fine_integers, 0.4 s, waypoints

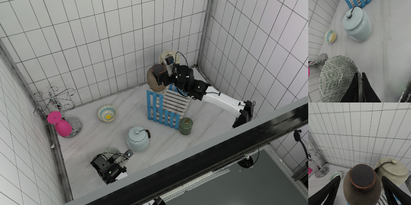R 426 -87 444, 97 21 -15, 22 -98 0, 92. L 176 277 156, 57 -37 -74, -81 -41 -42, 7. Camera -384 341 1333, 56 -26 -79, -43 -90 0
42634,-8698,44365,-22647,-2531,-19538,9231,17621,27748,15557,-23498,16884,-11259,718

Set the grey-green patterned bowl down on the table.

36135,-9972,41089,-23593,-3726,-17268,7146,15053,21441,16782,-22690,19890,-11067,0
